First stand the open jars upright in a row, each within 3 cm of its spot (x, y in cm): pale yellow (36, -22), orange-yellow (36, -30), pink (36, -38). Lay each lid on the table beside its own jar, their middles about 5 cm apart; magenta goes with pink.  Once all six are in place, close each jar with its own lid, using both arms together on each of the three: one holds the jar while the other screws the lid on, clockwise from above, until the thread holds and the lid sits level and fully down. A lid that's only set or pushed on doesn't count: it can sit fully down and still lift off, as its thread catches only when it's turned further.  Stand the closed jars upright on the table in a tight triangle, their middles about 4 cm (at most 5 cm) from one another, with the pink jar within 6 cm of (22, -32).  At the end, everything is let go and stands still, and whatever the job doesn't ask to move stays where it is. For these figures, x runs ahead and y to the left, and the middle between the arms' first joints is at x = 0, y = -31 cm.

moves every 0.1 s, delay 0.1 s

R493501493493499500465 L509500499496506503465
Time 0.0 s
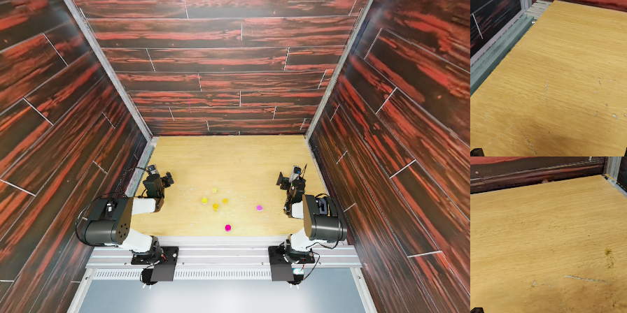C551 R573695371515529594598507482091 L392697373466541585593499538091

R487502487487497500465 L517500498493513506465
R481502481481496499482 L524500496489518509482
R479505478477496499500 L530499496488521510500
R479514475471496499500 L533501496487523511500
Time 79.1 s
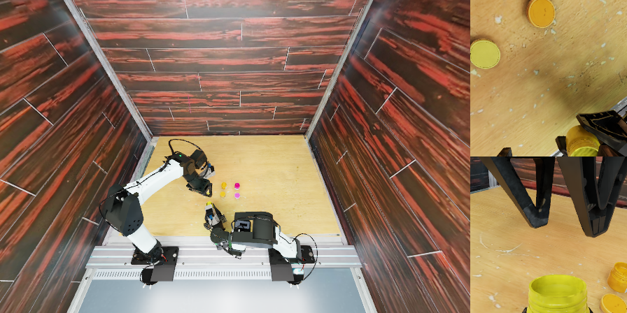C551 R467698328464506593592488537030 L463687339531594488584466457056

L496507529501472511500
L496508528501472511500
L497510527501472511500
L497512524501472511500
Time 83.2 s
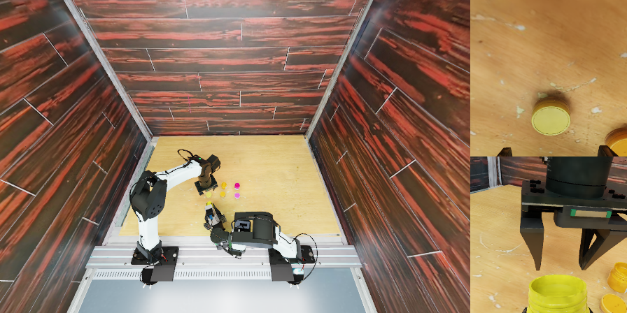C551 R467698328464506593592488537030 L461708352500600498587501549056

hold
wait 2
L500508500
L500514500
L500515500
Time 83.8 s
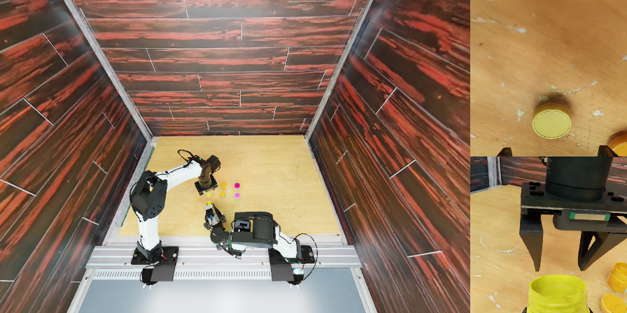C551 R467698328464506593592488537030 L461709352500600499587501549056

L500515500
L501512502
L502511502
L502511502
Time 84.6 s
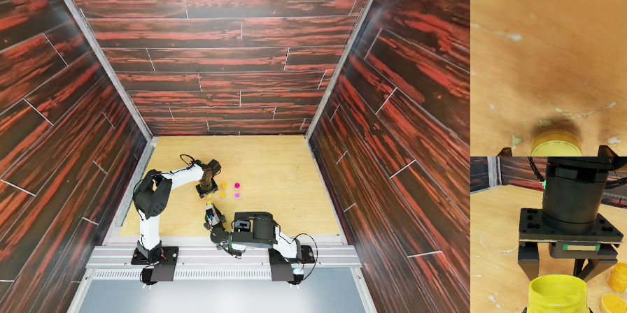C551 R467698328464506593592488537030 L461716351499600499587501549056

L500505500500500500490
L501503501500500500490
L501502500500500500495
hold
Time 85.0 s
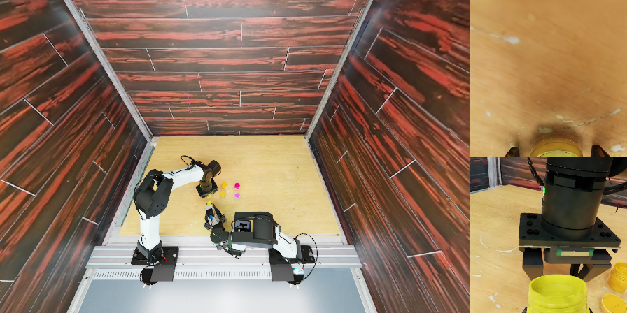C551 R467698328464506593592488537030 L461718351499600499587501550046

hold
hold
L500501500499500500488
L500501500499500500488
L500501500499500500491
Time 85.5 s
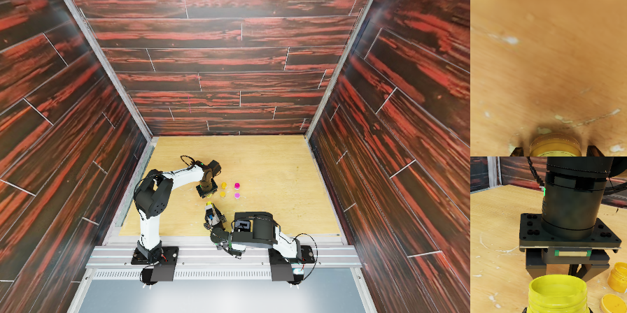C551 R467698328464506593592488537030 L461718351500600499587501550035

hold
L499501499499500500495
hold
L499501499499500500486
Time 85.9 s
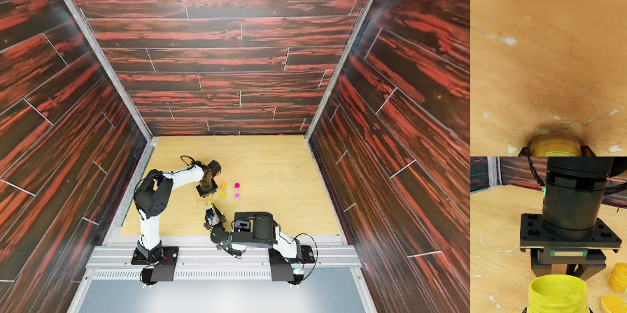C551 R467698328464506593592488537030 L461718351500600499587501550032

L499501499499500500487
L499490499499500500488
L499478499499500500488
L500466498497495500488
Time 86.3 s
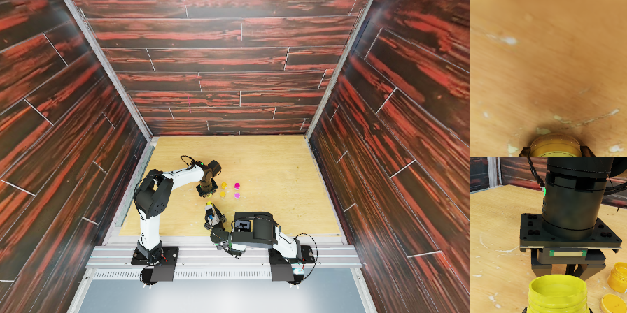C551 R467698328464506593592488537030 L461718351499600498587501550031

L502455500495490498490
L502450498493484497490
L500449493490480497490
L497451487488477497490
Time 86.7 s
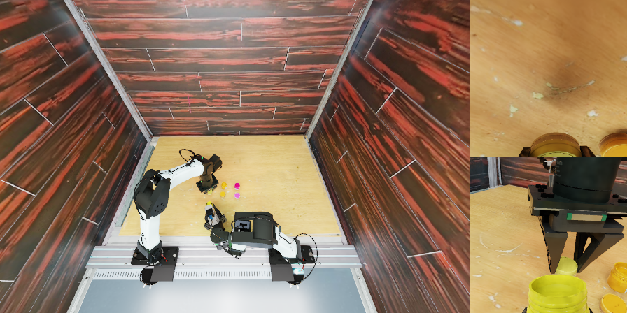C551 R467698328464506593592488537030 L463706352501600494582503558031

L496452485486475497490
L496454483485474497490
L497453482485474497490
L498457478484474498490
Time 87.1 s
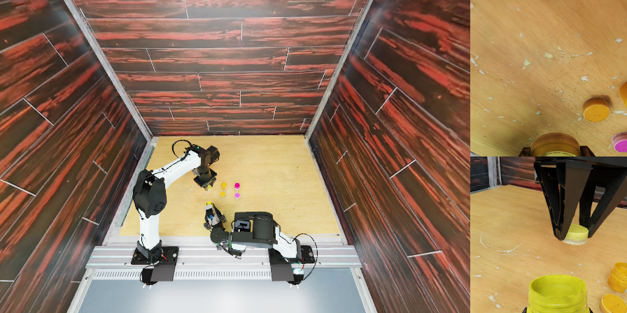C551 R467698328464506593592488537030 L463692351507599485566507575031

L498460474483474498490
L500468466483474498490
L501473461483475498490
L500478468488481498490
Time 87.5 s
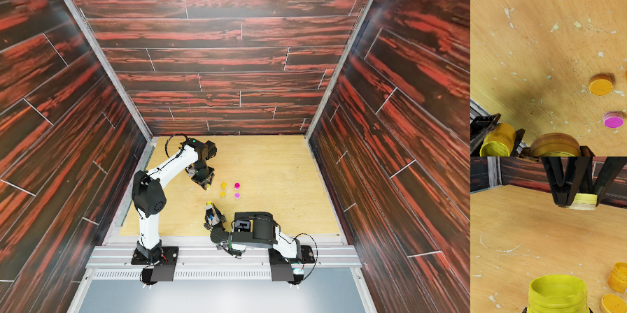C551 R467698328464506593592488537030 L464685345511596475550517585031

L501479468491483497490
L502481471493484496490
L503484472493484496490
L505485477495487496490
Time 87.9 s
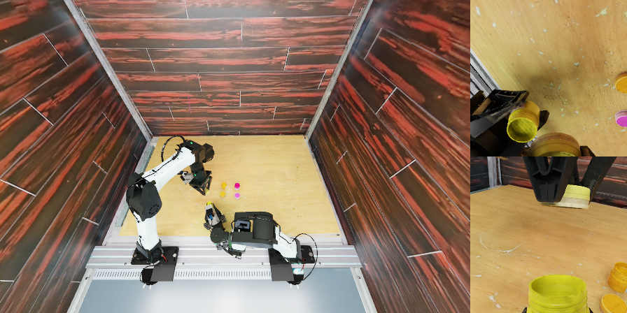C551 R467698328464506593592488537030 L463682337516593467533527591031

L507490483497490496490
L507493487498493496490
L507495489499494496490
L507495490499495496490
